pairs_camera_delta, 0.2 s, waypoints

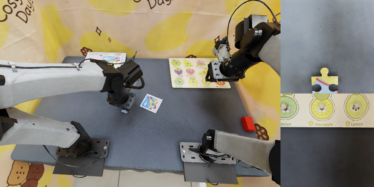R 291 -60 510, 1 23 97, 100 -2 -1, 46. L -66 51 572, 8 40 91, 93 31 -22, 47. Camera 558, -1 -54 -84

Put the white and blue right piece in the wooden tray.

R: position x=+0 y=+0 z=+0 rotation rx=+0.0 ry=-0.1 rz=+0.0 grip=+1 | L: position x=-8 y=+23 z=+14 rotation rx=-2.0 ry=-2.2 rz=+0.5 grip=-1
